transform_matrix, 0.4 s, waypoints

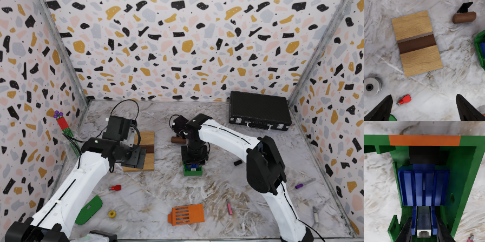R 319 9 63, -2 0 -100, 4 -100 0, 30. L 293 245 168, 51 -10 -86, -19 -98 0, 88. Camera -136 88 848, 66 -4 -75, -2 -100 3
right matrix: 0.999 0.041 -0.024 0.319 0.041 -0.999 -0.005 0.009 -0.024 0.004 -1.000 0.063; gripper: 0.030
left matrix: 0.841 -0.193 0.506 0.293 -0.163 -0.981 -0.103 0.245 0.516 0.004 -0.856 0.168; gripper: 0.088

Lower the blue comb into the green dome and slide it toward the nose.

right matrix: 0.999 0.041 -0.023 0.319 0.041 -0.999 -0.004 0.009 -0.023 0.003 -1.000 0.063; gripper: 0.043
